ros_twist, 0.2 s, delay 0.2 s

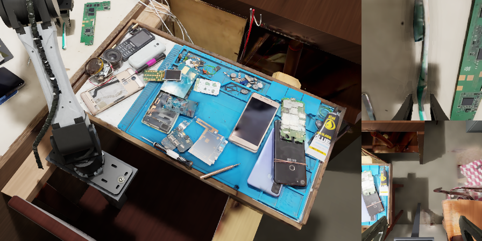R 271 -352 308, 49 0 -87, 0 -100 0, 93. L 316 635 21, 1 2 -100, 55 -84 -2, 25. Camera -122 -2 709, 41 23 -88, 48 -88 0

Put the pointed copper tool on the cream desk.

right_twist: {linear: {x: 0.000, y: 0.000, z: 0.000}, angular: {x: 0.00, y: 0.00, z: 0.00}}
right_gripper: {position: 0.093}
left_twist: {linear: {x: 0.002, y: 0.000, z: 0.000}, angular: {x: 0.00, y: 0.00, z: 0.00}}
left_gripper: {position: 0.026}
